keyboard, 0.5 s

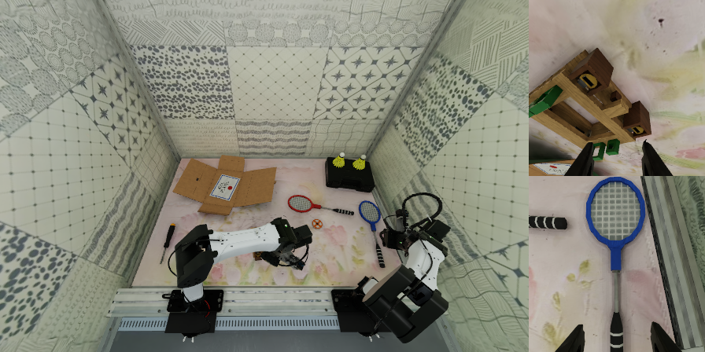R 510 756 305, 7 83 56, 99 1 -14, 52. L 30 765 243, -13 98 17, -48 9 -87, 37. Camera 859, 0 77 63, 100 0 0

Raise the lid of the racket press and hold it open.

L> d3 r1 s6 i18 q32 l9
